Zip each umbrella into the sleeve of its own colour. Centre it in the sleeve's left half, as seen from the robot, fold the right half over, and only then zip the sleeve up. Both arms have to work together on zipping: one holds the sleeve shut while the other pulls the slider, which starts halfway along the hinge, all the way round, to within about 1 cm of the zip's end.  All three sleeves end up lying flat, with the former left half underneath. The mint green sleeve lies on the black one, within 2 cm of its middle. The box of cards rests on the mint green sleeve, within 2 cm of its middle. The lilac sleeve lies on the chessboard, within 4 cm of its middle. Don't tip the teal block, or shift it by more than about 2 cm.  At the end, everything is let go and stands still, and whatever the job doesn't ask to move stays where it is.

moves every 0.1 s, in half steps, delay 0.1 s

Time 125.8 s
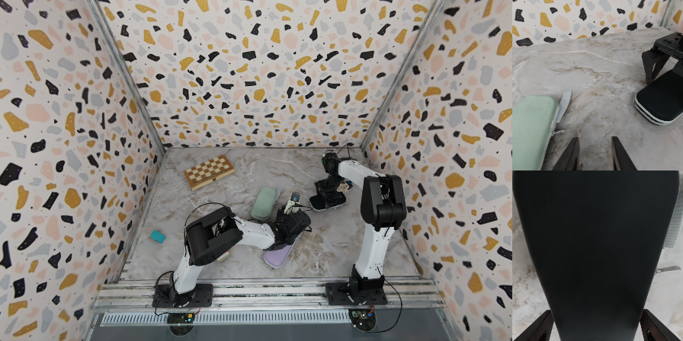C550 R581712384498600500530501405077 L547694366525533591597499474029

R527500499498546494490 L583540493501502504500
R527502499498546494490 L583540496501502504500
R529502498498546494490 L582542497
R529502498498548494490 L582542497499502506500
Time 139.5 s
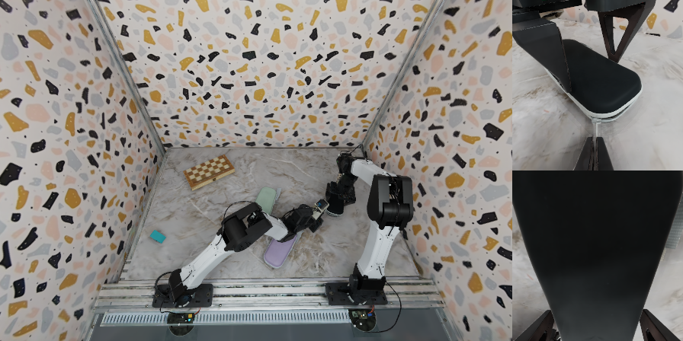C550 R594712378498600495597500475077 L583714366580531551554500416003

R537508486493428491490 L478496543495498504499
R536508487493428491490 L480496552497498502499
R534508488494428492490 L483496559497498502499
R533508490494428492490 L482498565497498500499
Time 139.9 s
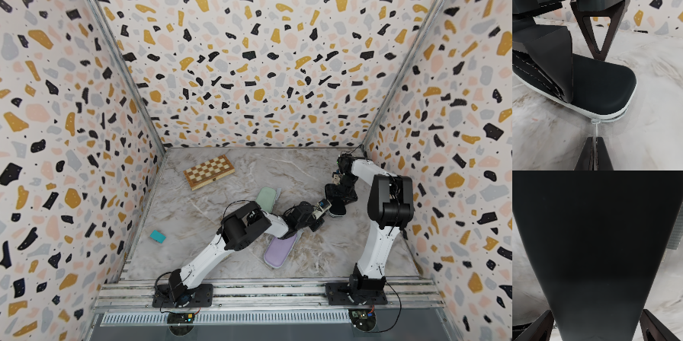C550 R595711376498600493600502502077 L585714365584533543546501411002

R533508490495428494490 L480498569497498500499
R533508490495436494490 L471498573497496500499
R532508492497444492490 L462498578497494500498
R532508492497460492490 L454498584497490500499
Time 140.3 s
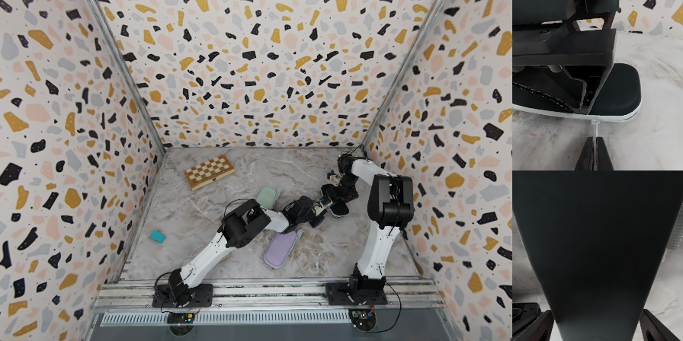C550 R596711375499600492596503529077 L586714368587533537539500408003

R533510494497470492490 L449500591497488500499
R533510494498478491490 L447500598497486500499
R533510494498482491490 L442500601497484500499
R532510492498482491490 L440500605498480501499
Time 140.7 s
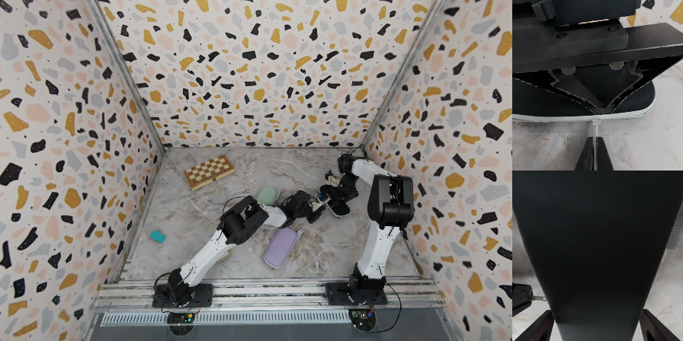C550 R597711375499600492592504538077 L585714372589533532534500406003

R532510492498484491490 L438500609498480501499
R532510492497482492490 L435500615498478501499
R533510490497482492490 L430500618498478501499
R531510488495482491490 L427500621498476501499
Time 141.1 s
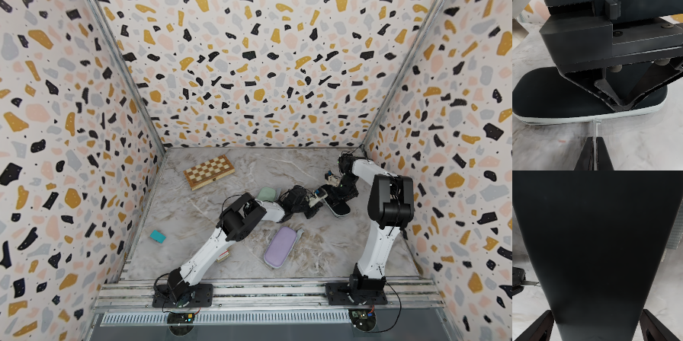C550 R597711375499600493591503542077 L583714377590533529531500405003

R533508487494480492490 L423500622498476501498
R533508487494474492490 L419500617498476501499
R534508486494468492490 L415500612498478501498
R534508481492458493490 L414500598498484501498
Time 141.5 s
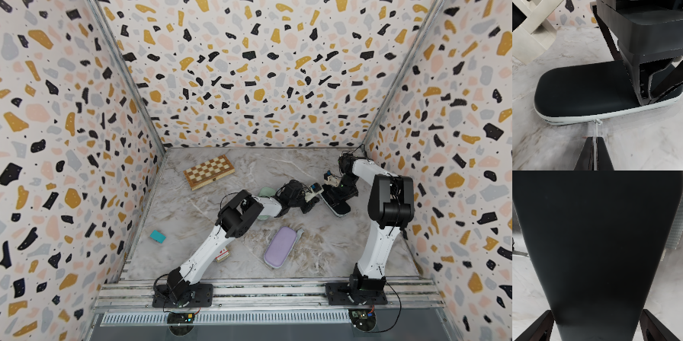C550 R598711376499600494587503548076 L580714383590533528529500404003

R534510481492450496490 L416500584498488501498
R532510480490444497490 L426500561498494501498
R531510481490442497490 L439500535498500501499
R531510481490442497490 L442502523498502501499
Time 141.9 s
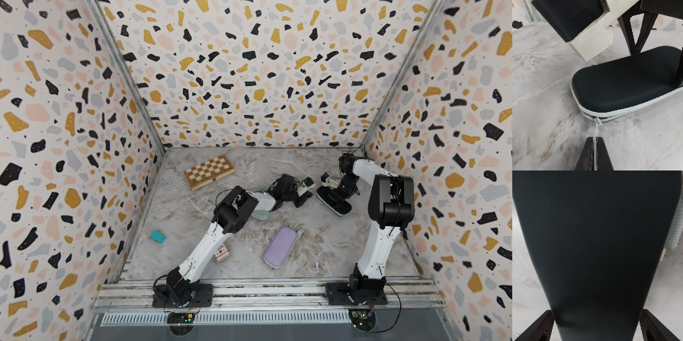C550 R599711375499600494577504564076 L574714390591532527529499404002

R527510479489440499490 L440500517498502504499
R521510476488438501490 L443500514498502504499
R516510472487436503490 L444498516497500505499
R512510470485436504490 L447498516498500507499
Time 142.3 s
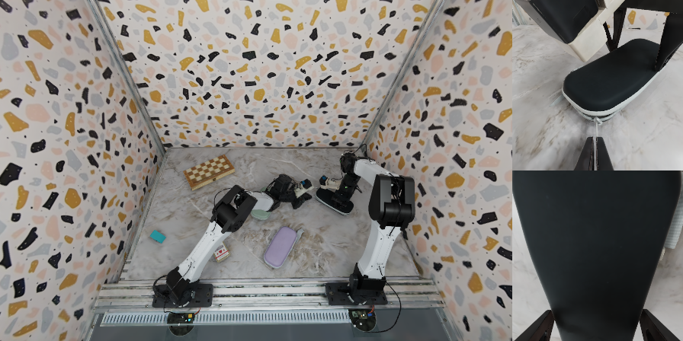C550 R602711376501600495555504583076 L572714386594530518519499402002

R508510468485434507490 L450498514498500507499
R506510465483434508490 L456498512498502507499
R503510462482432509490 L460498511498502507499
R502510460482430509490 L461498515498502507499
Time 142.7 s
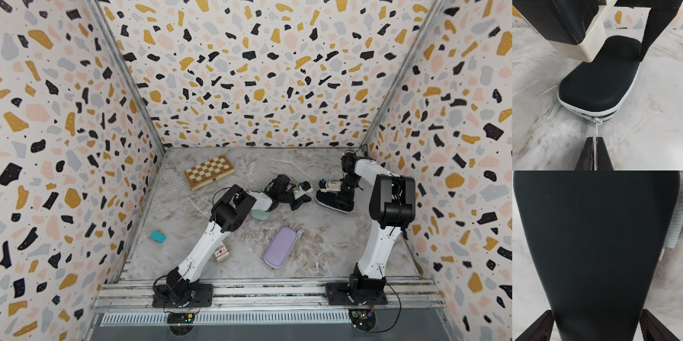C550 R604711377501600496532504595076 L571714382595530511512499401002

R499510460482428509490 L463496514498502507499
R501510459481428508490 L463496521499502508499
R501510456479428509490 L464496528497500510499
R496510452477430510490 L471496538497500510499
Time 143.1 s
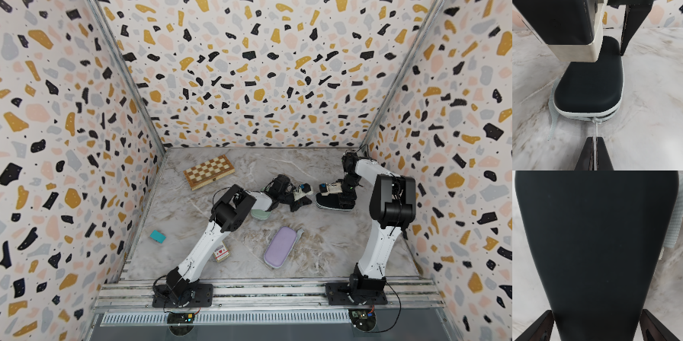C550 R605711378502600497507503600076 L571714379596530502503499400002

R489510450477432513490 L479496547499500508499
R477510452478442514490 L489498554499498506499
R467510452478452517490 L499500557501494504499
R460510452478460517490 L504500548501494504499
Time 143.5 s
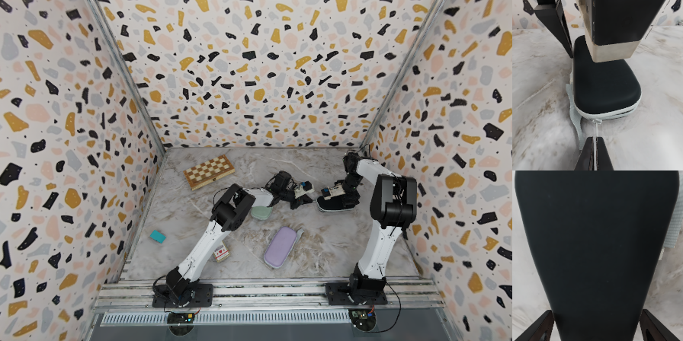C550 R607711378501600496485504599076 L572713381595531497498498400002

R455510452479468519490 L507498538501492504499
R453510453480472520490 L506498533501492504499
R450510453480474520490 L506500531502492503499
R449510454480476520490 L508500529501492502499
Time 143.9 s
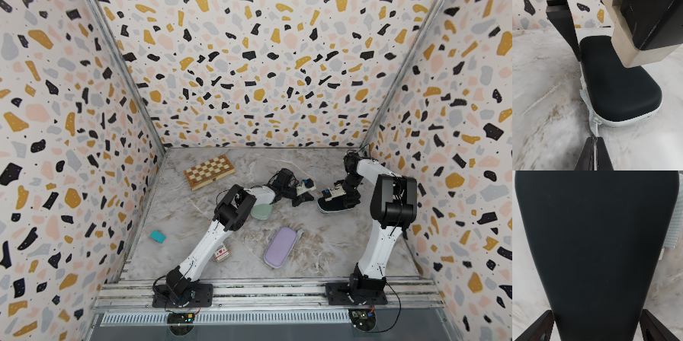C550 R607711378501600496480505598076 L575714383595532496496498400002

R443510453480476523490 L509498528501492502499
R439510451479476524490 L512496529501490502499
R435510449477474526490 L511496527501490502499
R432510446475474527490 L507496525500488503499
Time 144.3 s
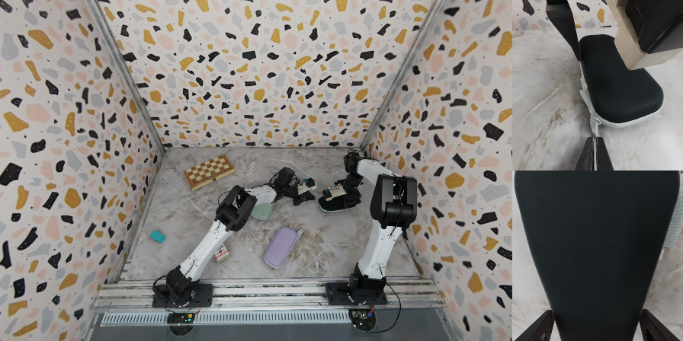C550 R608711379503600497480504598076 L576714384595532495495498400002

R431508445477474529490 L504494522501488502499
R430508443477474529490 L503494520501488502499
R428508444477474529490 L503494520501488502499
R430510443477474529490 L504494522501488502499
R430510443477474529490 L504494522501488502499
R430508443477474529490 L503494520501488502499
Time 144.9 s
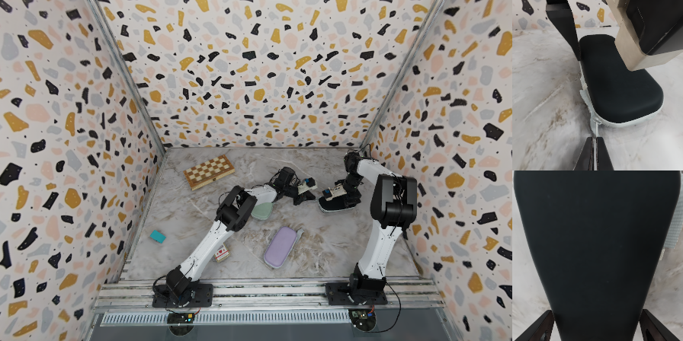C550 R609711379504600497480503598076 L576714385595532495495498400003

R430510443477474529490 L503494520501488502499
R447506458482480522490 L504494518501490502499
R465504472488488514490 L503496513500492500499
R482502486493494508490 L503496510500494500514
R497500500500500500490 L502496506500496500508
R496500498 L501496504500498500519
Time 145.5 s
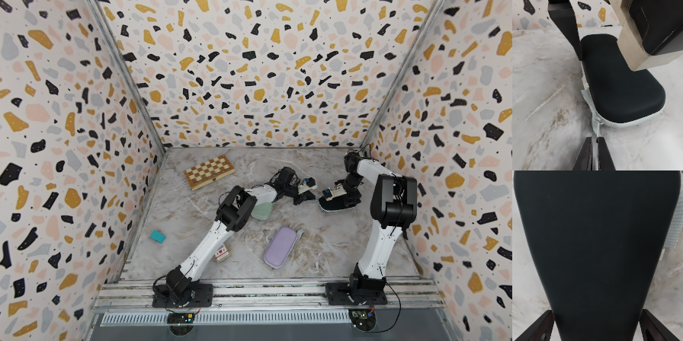C550 R609711379504600497480503598076 L576714386594533497497500400009

R492500499 L500502490494504499512
R490500500 L489498486493506501509
R490500500 L478494484492506499500
R492500499 L457484475492500499500
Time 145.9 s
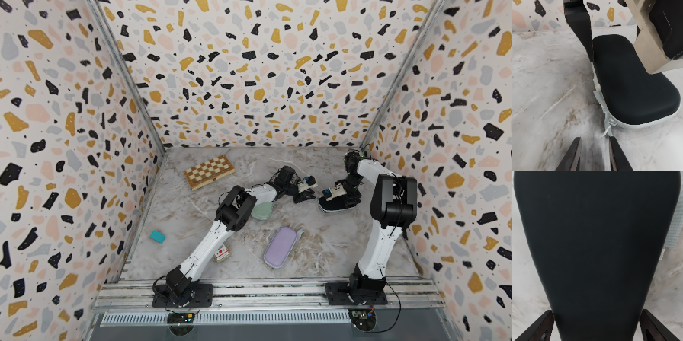C550 R609711379504600497480503598076 L576714389594533501500502400024

R492500499 L443472463492496499500
R490490500 L442438446495486497500
R490482500 L451418437498474494500
R490478500500500503490 L468418443499476493500
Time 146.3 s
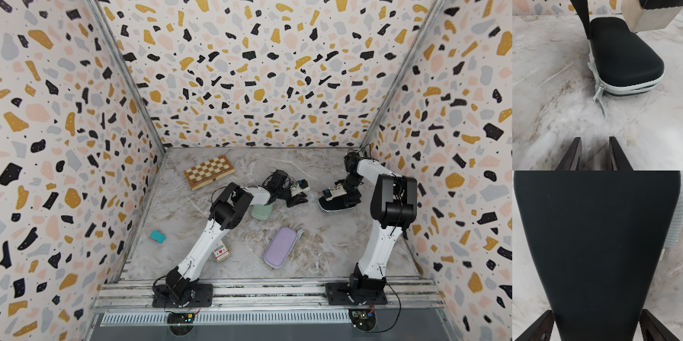C550 R609711379504600497480503598076 L568717386593536504505499400024

R501470489501502504490 L474416447501470489500
R511462479502506506490 L475420439501468489500
R511460479504504505490 L472438438498472491500
R520460467506508508490 L469436438498468491500
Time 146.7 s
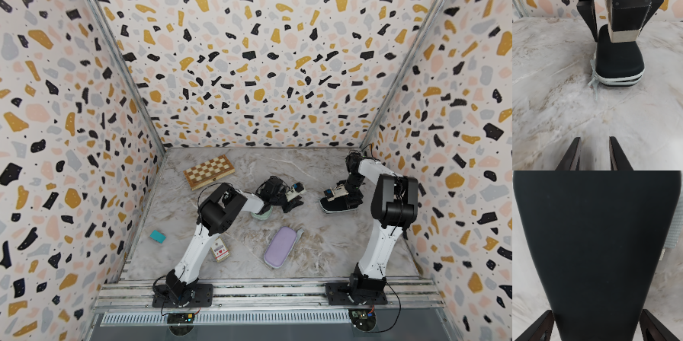C550 R611711377505600494483507598076 L559709377590537523524501403024

R524462456509508508490 L466434440500464490500
R519462462512508509490 L466444443497468492500
R522462467515508509490 L464444442498466491500
R521462476517508509490 L457446439497462490500
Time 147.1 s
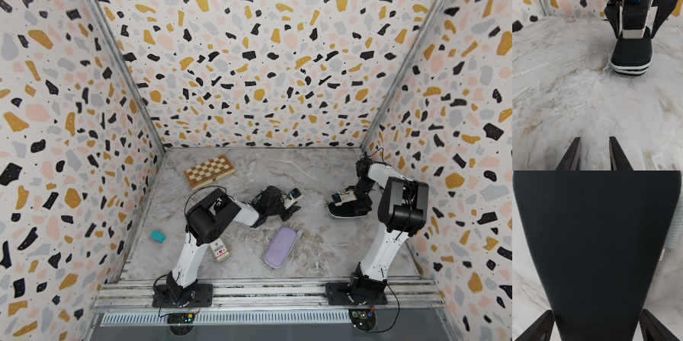C550 R618711367504599490492510599076 L554703369585537538540503408024

R513464485519504508490 L457460442495466491500
R518464481520506510490 L456460441495464491500
R522464480522506508490 L451460441498460491500
R516464488522504508490 L455470446497466492500
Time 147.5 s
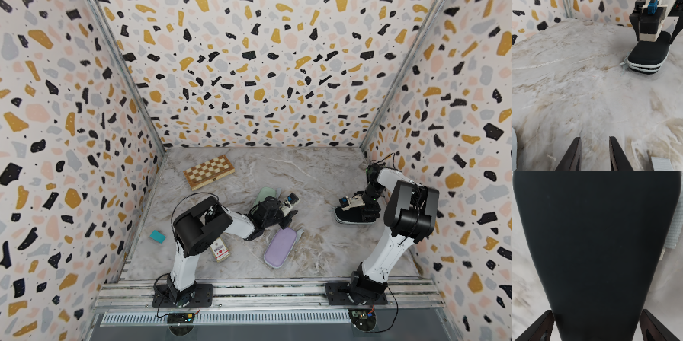C550 R624710361503599489499511599076 L549699362578535551554503416024

R523464484522506508490 L451468441497464492500
R526464485523508507490 L444470442495458491500
R515464493523504507490 L448482450495466494500
R513466494525504509490 L445486446493462495500
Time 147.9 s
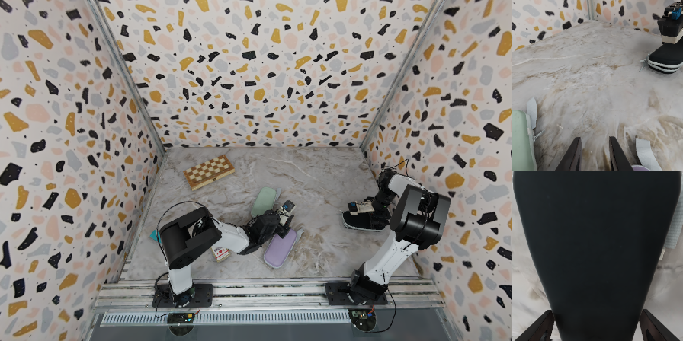C550 R631710352502599488510511599076 L542694353567533567570503429024

R510470503525502509490 L440496450493460498500
R501470512526500507490 L443506456493464501500
R495476517523498507490 L447506455493470501500
R489480524523494507490 L448510462491472502500
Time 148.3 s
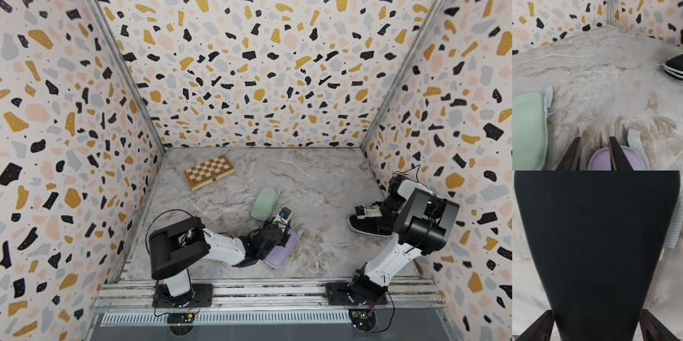C550 R636711347501599489515510598076 L537690346556530577581502441024

R484482528522492506490 L446512464491476502500
R485486527522492506490 L452512464491480502500
R485486527521492507490 L457514468492484503500
R485488527521492507490 L463518473492488503500
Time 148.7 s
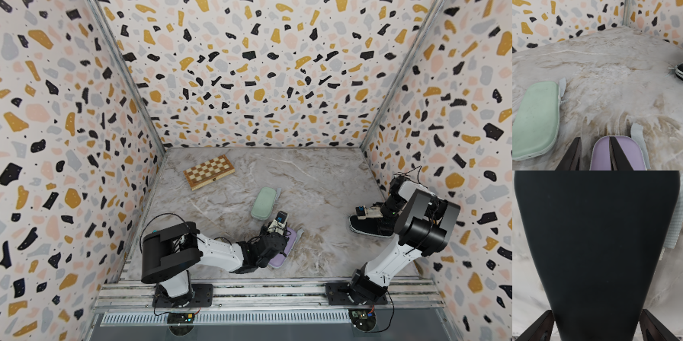C550 R636711347501600491516509598076 L533689343547530583587500451024

R485490527521492507490 L467518475494490505500
R485494527521494507490 L469516473494492505500
R485498527519494508490 L468514472494492505500
R485502527518494506490 L469510471494494502500
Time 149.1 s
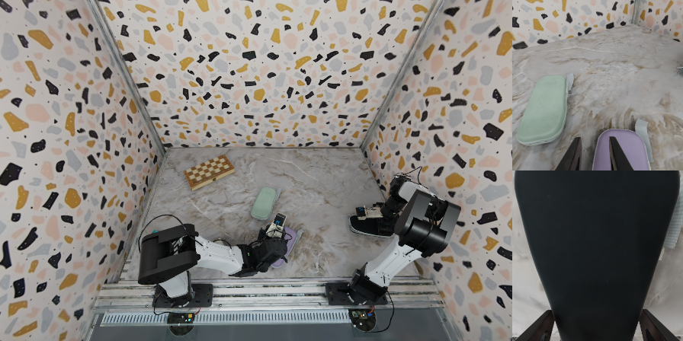C550 R636711346501600492515508599076 L530689341540531586590501457024

R485504527518494506490 L473510475494494502500
R485504527518494506490 L477512480494496502500
R485504527518494506490 L479516483495500504500
R485504527516494508490 L483514485494502502500
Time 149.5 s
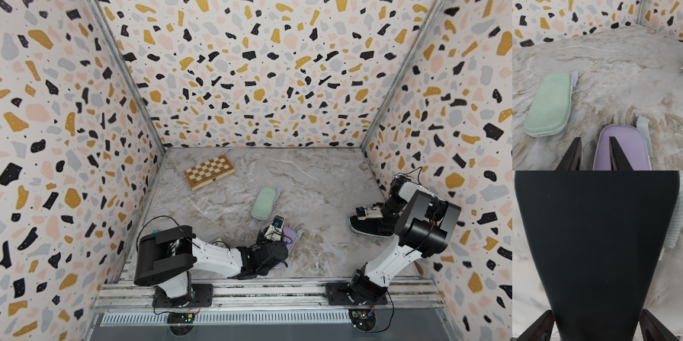C550 R636711346501600492515508599076 L529689340537531588592501460024

R485504527516494508490 L485512484494502502500
R485502527516494508490 L485512484494502502500
R485504527516494508490 L487512487495504504500
R485502527516494508490 L491512492
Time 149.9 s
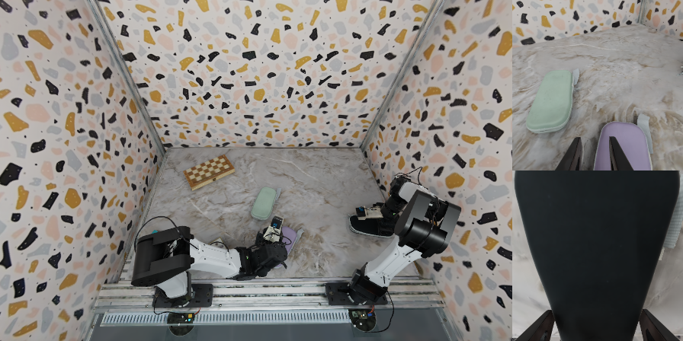C550 R636711346501600492515508599076 L528689339537531587592500461024

R485502527516494508490 L496510495
R485504527516494508490 L502504496
R485502527516494508490 L503500498
R485502527516494508490 L504500499
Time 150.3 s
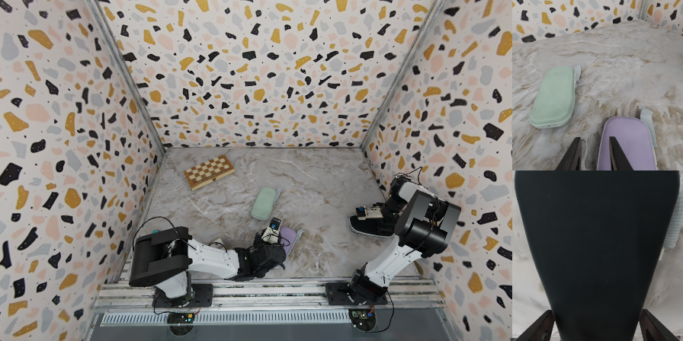C550 R636711346501600492515508599076 L526690338537533587592501461024

R485502527516494508490 L504498499
R485504527516494508490
R485502527516494508490
R485502527516494508490
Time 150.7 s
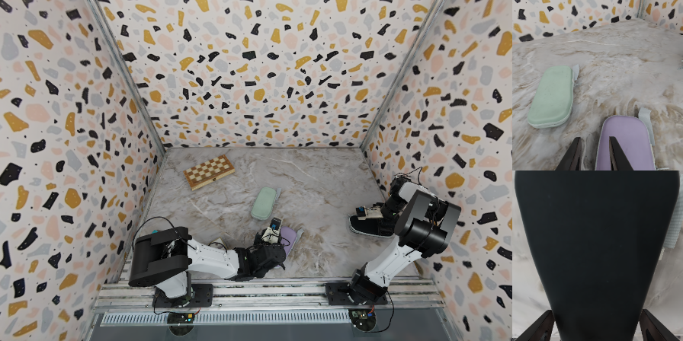C550 R636711346501600492515508599076 L526690338538533586592501460024

R485500527516494508519
R485498527516494508519
R485496527516494508517
R485488530518494506500
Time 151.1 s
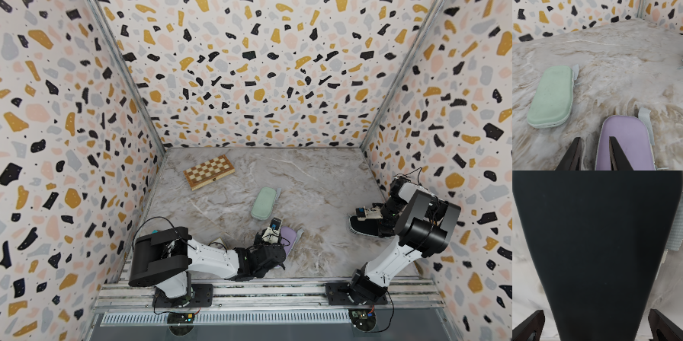C550 R636712346501600492515508598093 L526690338538534586591501460024

R485472530518492506500
R485460530518492506500
R482434529518494506500
R482410532518494506500
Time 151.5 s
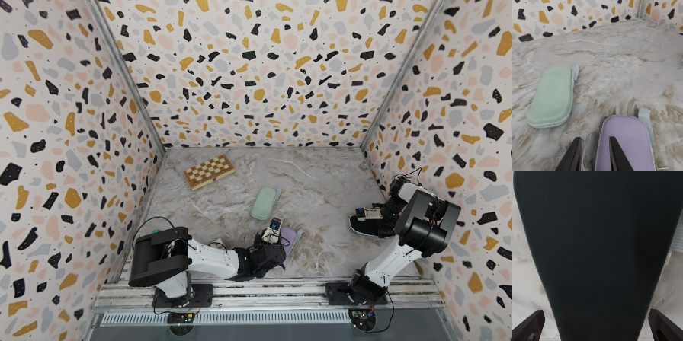C550 R636712346500600491515508598093 L526690338538534586591501460024

R456408537519506505500
R426414538521518504500
R396436533518530506500
R385452535518536506500
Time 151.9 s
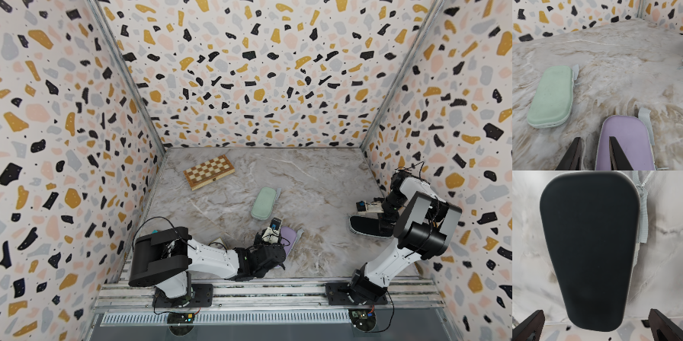C550 R632703348501600493520507598093 L526690338538534586591501460024

R399466531516538508500
R400472528516540508500
R398472529516544508500
R403470528517540509500
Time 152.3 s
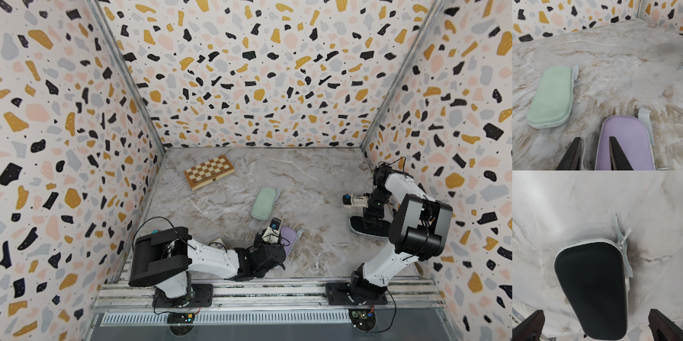C550 R619701351503600492536506593093 L526690338538533586591501460024

R398468529517542509500
R397468527519544511500
R400468528519540511500
R394466530519540511500
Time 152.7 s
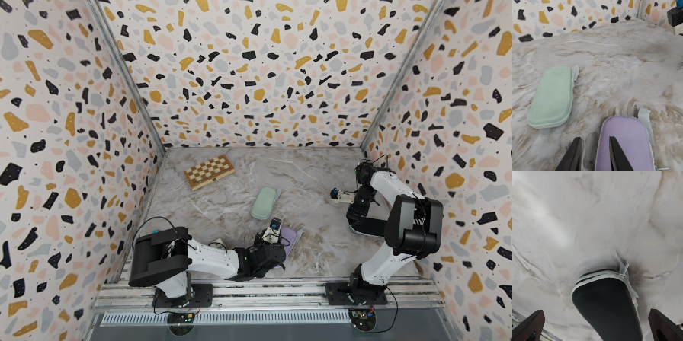C550 R608701353504600492550505586093 L526690338538533586591501460024

R392464531517544512500
R398462532518542514500
R396464536518542514500
R390470535517544515500
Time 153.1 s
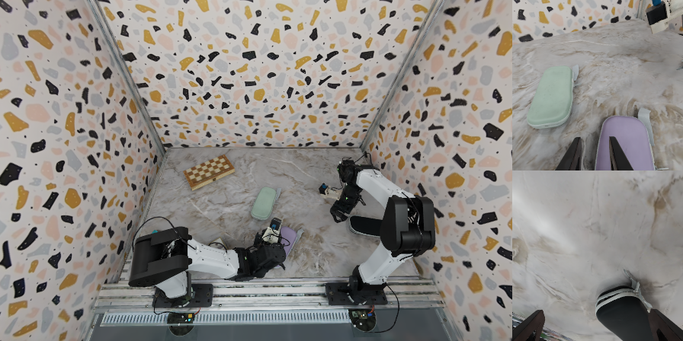C550 R593700355506600494567500575093 L526690338538533586591501460024

R394474533514540514500
R391474532512542516500
R389474531514544517500
R393474528514540517500
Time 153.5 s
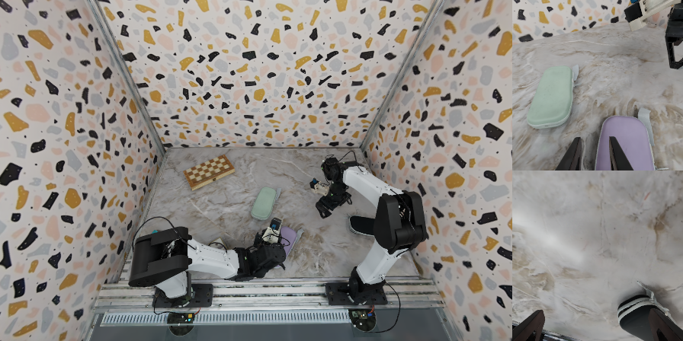C550 R582699358507600496578497563093 L526690338538533586591501460024

R387474528512540519500
R384474527511542517500
R389474526509540518500
R386476523509540518500
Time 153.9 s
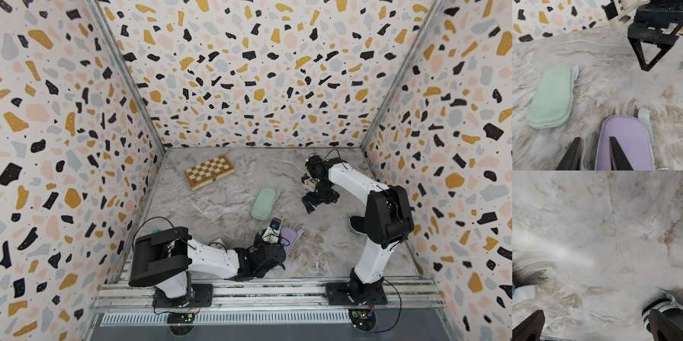C550 R567699362508600497589494545093 L526690338538533586591501460024

R385478519509542518500
R390478518508540519500
R384480517508540519500
R384480517508542519500
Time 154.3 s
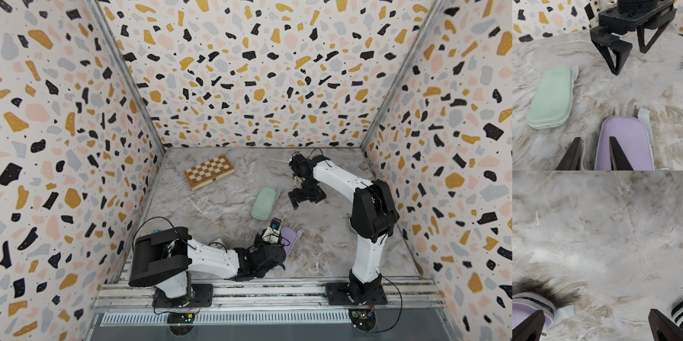C550 R556699365508600498595493530093 L527690338538533586591501460024

R396480516508536519500
R392482511506538518500
R389484511505544519500
R405482509505536519500
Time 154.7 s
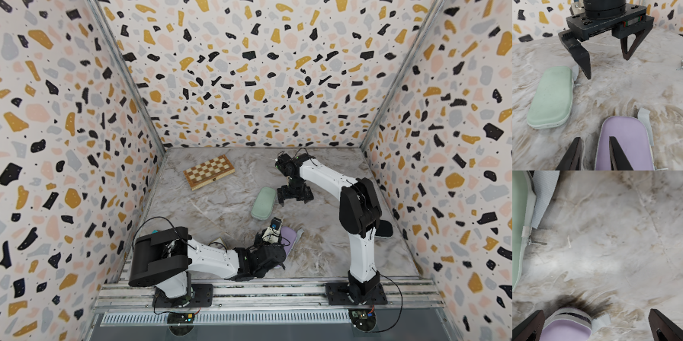C550 R543701368508600499599492512093 L527690338538533586591501460024

R400486505505534519500
R397486505504534518500
R391486510505534519500
R392490506504530518500
